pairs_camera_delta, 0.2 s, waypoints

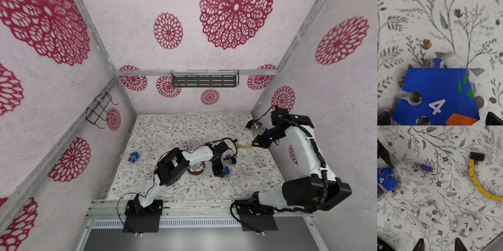R 376 101 652, -20 46 87, 71 -54 45, 30. L 215 294 759, 46 72 53, -7 62 -78, 93. Camera 799, 0 -64 -77

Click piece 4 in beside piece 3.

R: position x=+0 y=+0 z=+0 rotation rx=-0.1 ry=+0.0 rz=+0.0 grip=+1 | L: position x=+1 y=+1 z=+2 rotation rx=+0.4 ry=+0.0 rz=-0.1 grip=+1
